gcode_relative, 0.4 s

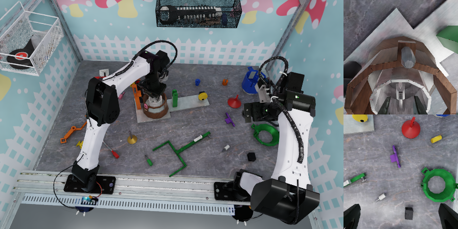R 238 -336 229, 49 7 -87, 14 -99 0, 93. L 399 69 98, 7 -4 -100, -44 -90 0, 26. Camera -198 -32 845, 56 2 -83, 5 -100 1

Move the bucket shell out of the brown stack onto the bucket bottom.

T2 G91 G1 X1.1 Y-0.4 Z-8.7 A0.0 B0.0 C0.0 S26.2
